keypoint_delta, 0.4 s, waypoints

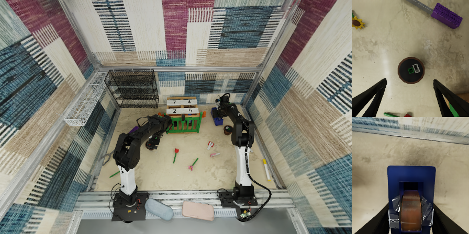R 324 862 723, -5 88 47, 99 0 12, 62. L -180 799 446, -43 90 5, 12 0 99, 92. Camera 897, -2 77 64, 100 2 0

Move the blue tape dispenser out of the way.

R519464496544502499463503487 L500500500501500505500500496
